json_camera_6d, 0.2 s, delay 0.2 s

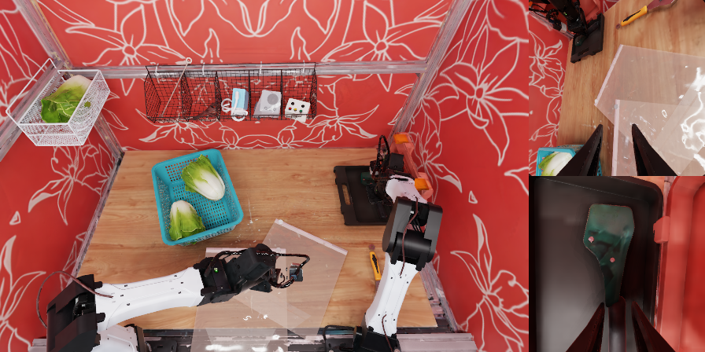R 419 75 1052, 17 26 95, 98 -16 -13, 36. L 32 239 783, 54 3 84, 4 100 -7, 39. Camera 913, -1 -61 -79
{"right": {"position": [0.419, 0.075, 1.052], "rotation": [-0.122, -0.952, 0.279, 0.978, -0.164, -0.131], "gripper": 0.036}, "left": {"position": [0.032, 0.239, 0.783], "rotation": [0.841, -0.072, -0.536, 0.042, 0.997, -0.068], "gripper": 0.039}}

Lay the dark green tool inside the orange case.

{"right": {"position": [0.422, 0.069, 1.049], "rotation": [-0.129, -0.955, 0.266, 0.974, -0.172, -0.145], "gripper": 0.036}, "left": {"position": [0.032, 0.239, 0.783], "rotation": [0.840, -0.072, -0.537, 0.042, 0.997, -0.068], "gripper": 0.040}}
